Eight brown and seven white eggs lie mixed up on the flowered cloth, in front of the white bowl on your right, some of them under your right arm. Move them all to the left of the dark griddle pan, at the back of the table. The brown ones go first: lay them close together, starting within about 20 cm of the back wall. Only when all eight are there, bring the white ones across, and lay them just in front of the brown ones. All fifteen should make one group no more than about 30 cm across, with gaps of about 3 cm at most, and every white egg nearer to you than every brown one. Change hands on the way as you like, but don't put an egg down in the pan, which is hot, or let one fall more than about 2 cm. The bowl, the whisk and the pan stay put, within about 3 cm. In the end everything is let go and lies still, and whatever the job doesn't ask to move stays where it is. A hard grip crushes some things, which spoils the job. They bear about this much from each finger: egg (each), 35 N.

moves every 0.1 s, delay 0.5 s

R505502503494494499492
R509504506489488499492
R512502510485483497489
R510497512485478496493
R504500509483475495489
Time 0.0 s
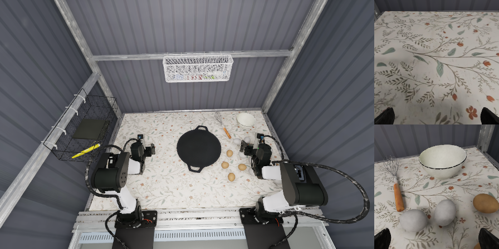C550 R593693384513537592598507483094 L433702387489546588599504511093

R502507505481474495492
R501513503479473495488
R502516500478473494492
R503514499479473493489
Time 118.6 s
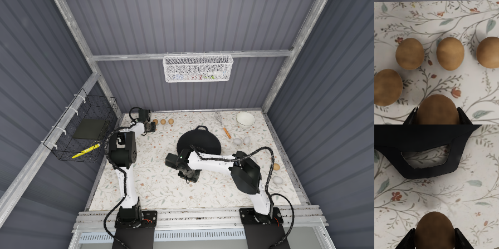C550 R503708334519598507591484463041 L436704425496579561600504502041

R501507502501502497500 L501500511503502499500
R500508502 L502501510503502499500
R499508502 L502500511503502499500
R499508502501500498500 L501500511503502499500
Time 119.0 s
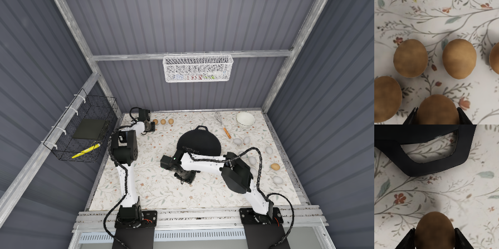C550 R499712333524597504587480455041 L434709429495581559600504503041

R498507502 L501498511504502498500
R498505503 L502498509503502498500
R498504503 L502498507503502498500
R498504503 L502498507503502499500
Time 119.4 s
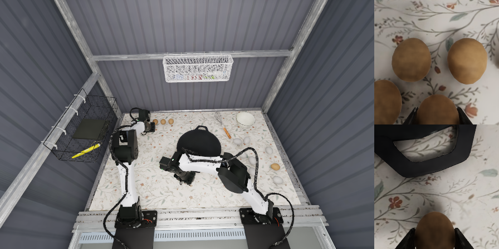C550 R499714333527596503586478453041 L434712430495581558600504504041

R498504503 L502498506503502499500
R498504503 L502498506503502499500
R498504503 L502498506502502499500
R498504502 L502498505502502499500
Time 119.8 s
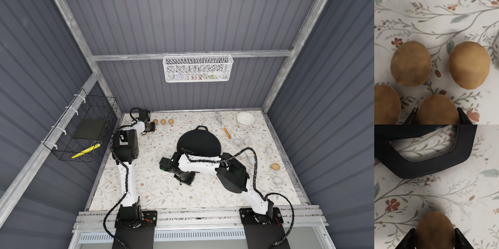C550 R500715333528596502585477453041 L433712431495581558600504504041

R498504502 L502498503
R499504502 L502498501
R499504502 L501498501
R500504502
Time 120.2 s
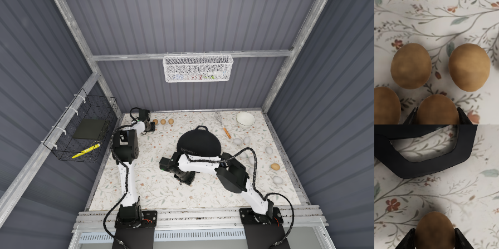C550 R500715333528596502585476453041 L433712432495581559600503504041

R500503502 L500498501
R500503501
R500503502
R500500502
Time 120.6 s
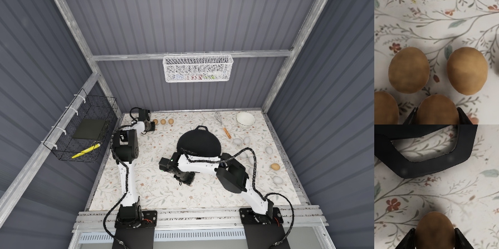C550 R499715333528596503585476454041 L434712432497580560600502502041

R500497501
R500497501
R500498501
R500498502501500501514 L500499500500500500514
R499498502501500501514 L500499500500500500509
R500497501501500500509
R503494500
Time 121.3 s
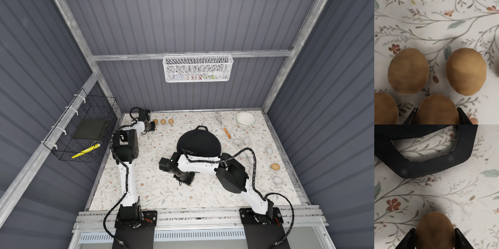C550 R499715333528596503585476454041 L434712433497580560600502502041

R503494500
R503494500
R503494499
R500483498 L500491493
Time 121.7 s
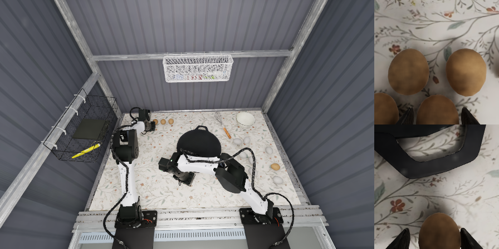C550 R498716333527596504586477453054 L434712433497580560600502502052

R497472497 L500483486
R495459497501503501500 L501473477
R497453497501505501500 L502463470501502499500
R516460498501509501500 L506459467503504499500
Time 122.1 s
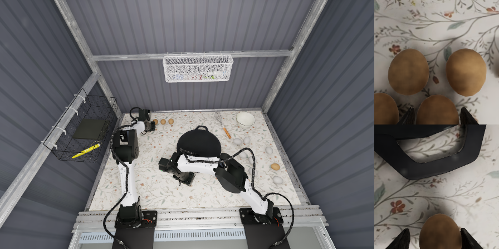C550 R499716334528596504585477453054 L434712433497580560600502502050

R532468500502511500500 L510463465503505499500
R546479503502513500500 L516476462502506499500
R548486507503514501500 L522485462502507498500
R547493512504515503500 L525491463503507498500
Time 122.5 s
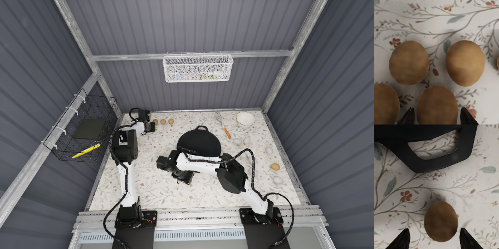C550 R496709333527596505585478452054 L434710429497581559600502502050

R542498514505515504500 L530492465504508498500
R539499514506514505500 L532490467505509498500
R538499514507514505500 L531489468506508498500
R539499514507514505500 L529490468506508498500
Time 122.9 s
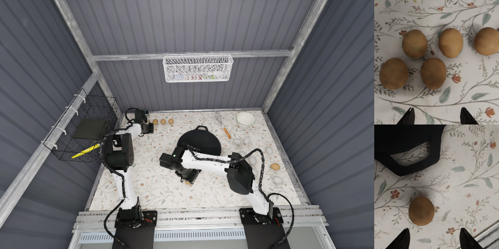C550 R503701332528596504582478446054 L435701420499579561600502499050

R539500514507514505500 L529491467506508497500
R540500514507514504500 L529492467505508497500
R540501514507514504500 L529493467505507497500
R540501514507514503500 L530493467505507497500
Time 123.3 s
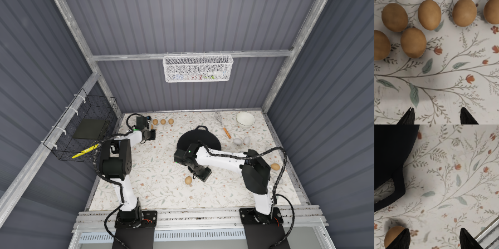C550 R522700334530595502571479433054 L443701406505580560600500492050

R541501514507513503500 L529495465505507497500
R541501513506513502500 L528495465504507496500
R542502513506513502500 L527496465504506496500
R542502512506512502500 L528496466503506496500
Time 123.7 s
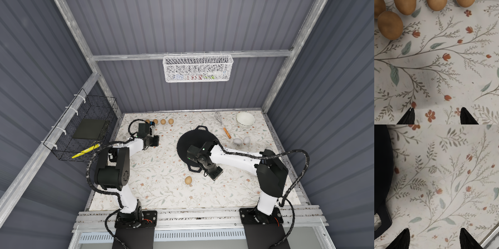C550 R534700336529596502563483424054 L449700396510578562599498486050

R543502512506512501500 L528497465503506496500
R543502512506511501500 L527498464503505496500
R543502512506510500500 L525499463503505496500
R544503512506510500500 L524500463502504497500
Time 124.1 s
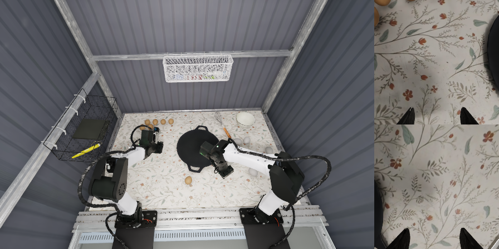C550 R551700340528596502549488414054 L458699384517576563597498477050

R544503512506509499500 L522500465502504497500
R543503512506509499500 L522501465502503497500
R543503512506508499500 L520503464502503497500
R544503512506508499500 L520503464502502498500
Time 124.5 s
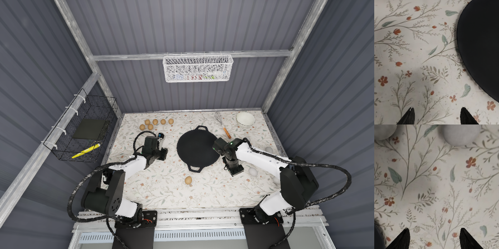C550 R565700342528596502534492406054 L467698372524573563595495469050

R544503513506508498500 L519503465501502498500
R544503513506508498500 L519502465501502498500
R544503514506508497500 L517504465501501498500
R545502513506508497500 L515507464500501498500
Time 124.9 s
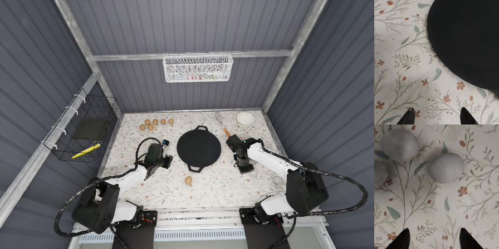C550 R578700344529596501521495402054 L475697362531571563592493462050

R545502514506508497500 L514509464500501499500
R545502514506508497500 L513508465499500499500
R544503514505508497500 L512508466500500499500
R531503512504504497500 L504508477
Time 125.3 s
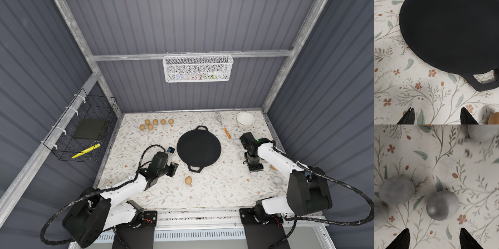C550 R595701345530595499506498400054 L484696349539568562588492454050

R528502514504503497500 L500510480499497501500
R526499515505503497500 L500509483499496501500
R527499516506504497500 L501508481500498501500
R526497516506504497500 L499509483
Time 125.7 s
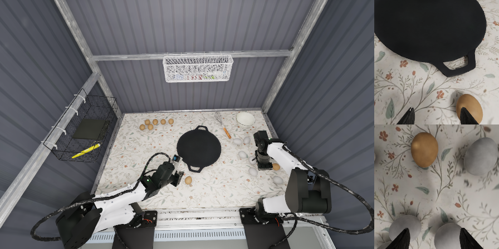C550 R607701347532595499493501400054 L492696339545567560585490447050

R522496516506502497500 L496509488500497502500
R519496516505501497500 L495509491500496502500
R518497514505500497500 L494510492499497502500
R517497514505500497500 L494510492499497503500
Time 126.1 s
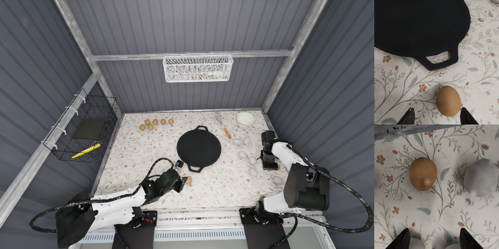C550 R616703347533595496486501401054 L496696331548565559583489445050

R517496513505500497500 L494511492500497503500
R517496513505501497500 L495511491500498503500
R516496513505501497500 L494511493500497503500
R513496513505500497500 L492511496500497504500
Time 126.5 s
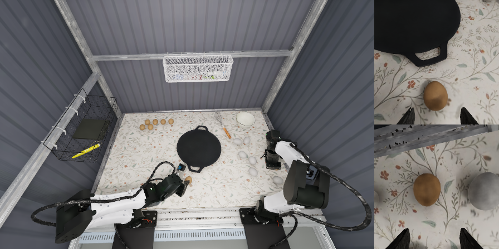C550 R622703348533594496481503402054 L500696326550564558581487443050

R510496512504499498500 L491511498500497504500
R509496512504499498500 L490510499500497504500
R509496511504499498500 L490510499500497503500
R508496511504499498500 L491510498499497503500
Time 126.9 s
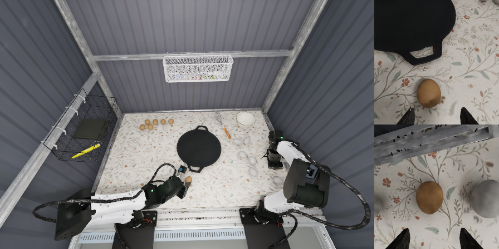C550 R625704349534594496479503402054 L501696324551564558581487443050

R506497509504499498500 L492509498499498503500
R504497507503499499500 L495505499
R503499504 L496503500
R501499502 L498502499
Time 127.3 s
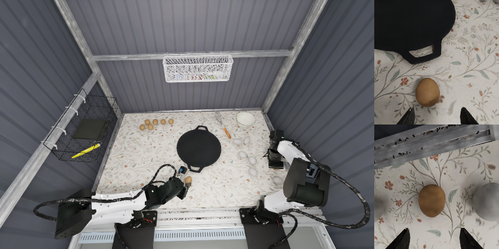C550 R626704349534594496478504402054 L501696324551564558581487443050

hold
hold
hold
hold
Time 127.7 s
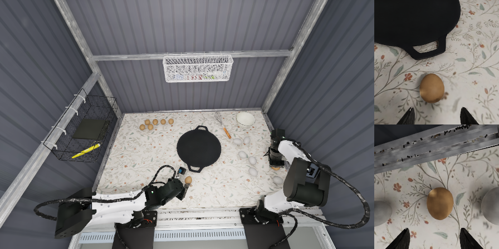C550 R628703352535594500479507402054 L499698323548565559583489445050

R502508499497501501500 L504507504499499503504
R504515497494501502500 L507514509497497506500
R508524496491501503500 L511521515495495510500
R510528494490502503500 L518517521495493509500
R510526496491502503500 L522509524497492506500
R508523497492502502500 L519510524498492506500
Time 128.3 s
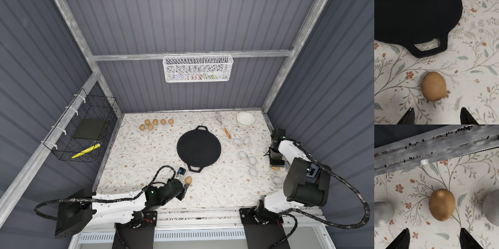C550 R628703352535594500479508402054 L499699323547566559583489445051

R506515498495501502500 L513507519499494504500
R505510498496501501500 L508504516499495503500
R503505497 L505499511500497501500
R501503497 L504497509
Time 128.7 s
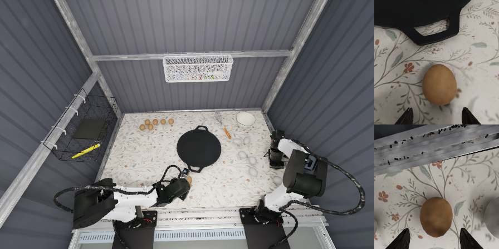C550 R630711351532594490477497403054 L500709325534576555586499448053

R500501496 L502497507
R500501495 L502498506
R500501495498500500495 L502498506501498500495
R500501495498500500495 L502498506501498500495
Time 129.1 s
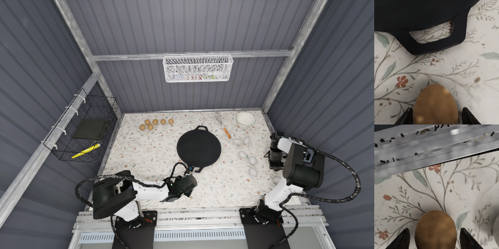C550 R632716351530594485476492403054 L504713330527580554588503452053

R500501496498500500494 L502498506501498500494
R500501496499500500494 L501498504500499500494
R499501496499500501494 L501499502500499500494
R499501496499500501494 L500500500500500500494
R498501497499500501494 L500500499500500500494
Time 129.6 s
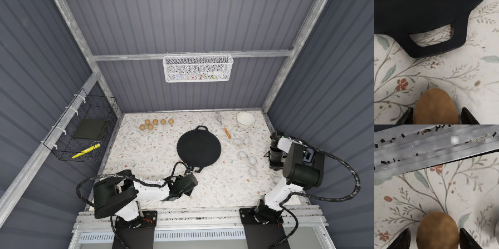C550 R633716351530594485476492403052 L504713330527580554588503452052

R498501497499500501494 L500501499500500500494
R498501497499500501495 L500500499500500500495
R498501498499500500495 L500500499500500500495
R498490498499500500507 L500492499500500500507
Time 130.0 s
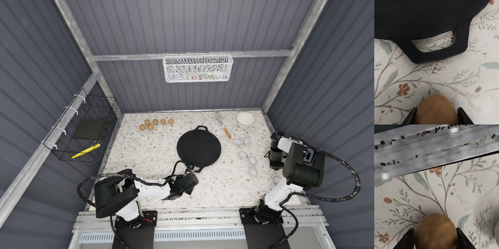C550 R633716350531594484476492403043 L505712332526579555589503454042

R498479498 L499483500
R497465499500497500500 L497473505
R496453504503495499500 L496464510
R486453505505491499500 L491468519501498498500
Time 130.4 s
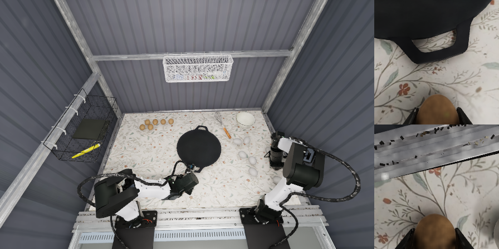C550 R633716350531594484476491403041 L505712332526579556589503454041

R475461502504489500500 L486476522500498500500
R462476499503487501500 L483488524499499501500
R457486497502487501500 L484493525499500500500
R454495494502488502500 L487493526500501498500
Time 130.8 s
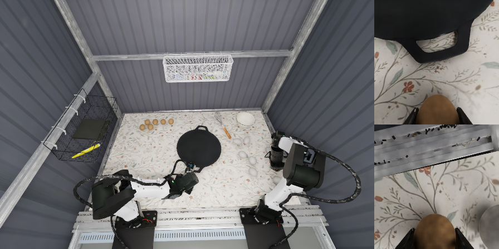C550 R632712348529594480477487404041 L504709333524580555589504455041

R454499493502489502500 L490492528500501497500
R455500494503490502500 L493491529501502496500
R455499496504491502500 L495490531502502496500
R455499496504491502500 L495492532502502496500
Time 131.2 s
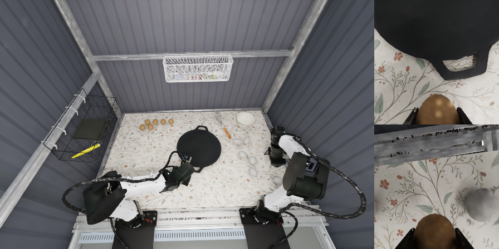C550 R625701349532594488488491401041 L498703341519579558592505462041

R455499495504492503500 L495492533503502496500
R455500494504492503500 L495492534503501495500
R455500494504492503500 L496491535504501495500
R455501494503492503500 L496490536504502495500
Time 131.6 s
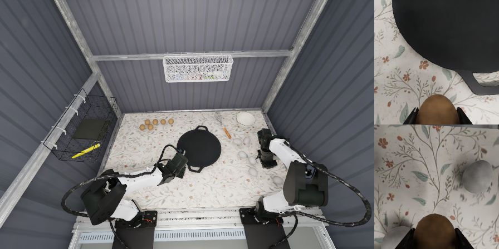C550 R611701347534594492504490401041 L490703350515581557594506467041

R455501494503493503500 L496490537504502495500
R455501493503493503500 L495489537504502495500
R455501492502493503500 L496490537504501495500
R456502492501493503500 L496490537505501496500
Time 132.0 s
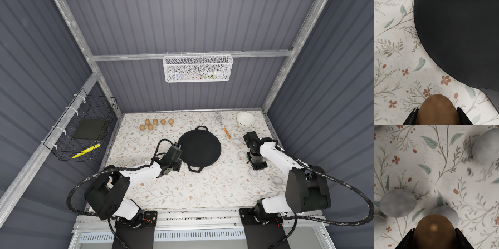C550 R598701347534594498516492402041 L485703358512581557596506471041

R456502492501493503500 L495490538505501496500
R454501494501493503500 L494490538505501496500
R452498497502492504500 L493489539505501496500
R451497498503492504500 L494489539505501496500
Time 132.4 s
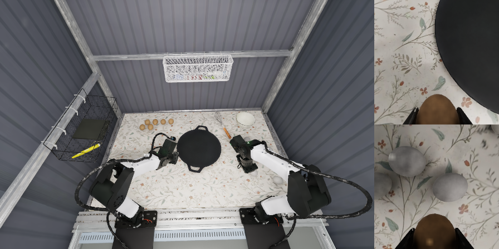C550 R582701345533594506531495405041 L479703370510581558597505476041

R452498497503492504500 L494490539505501496500
R451498496502492504500 L493490538505501496500
R451498497502492504500 L492491537504500497500
R450498497502492505500 L492491537504500497500
